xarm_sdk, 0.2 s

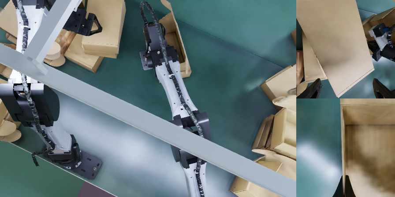R 433 136 32, 30 24 -92, 64 -77 1, 3. L 371 327 212, 35 -36 -87, 0 -92 38, 83. Camera 60 -22 1063, 22 10 -97, 43 -90 0
right.set_servo_cartesian([432.9, 135.6, 31.8, 179.6, -22.8, 39.9])
right.set_gripper_position(23)
left.set_servo_cartesian([371.4, 327.4, 212.0, 156.3, -18.7, 7.8])
left.set_gripper_position(760)

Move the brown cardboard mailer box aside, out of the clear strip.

right.set_servo_cartesian([396.5, 127.9, 53.9, 179.6, -22.4, 42.1])
right.set_gripper_position(0)
left.set_servo_cartesian([371.4, 327.4, 212.0, 156.4, -18.7, 7.8])
left.set_gripper_position(755)
